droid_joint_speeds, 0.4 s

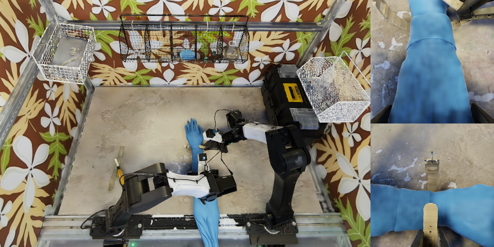R joints 16 115 66 -26 -54 -72, 326 -64 52, -9 82 -57, 99 11 -1, 13. L joints -75 117 72 -37 -43 -78, 210 -35 31, 68 8 -73, 10 -100 -2, 83. Camera -118 50 943, 54 -2 -84, -1 -100 1

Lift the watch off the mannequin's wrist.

[-0.01, 0.00, -0.01, 0.00, 0.00, -0.01, 0.90, 0.00, 0.00, 0.00, 0.00, 0.00, 0.00, 0.54]
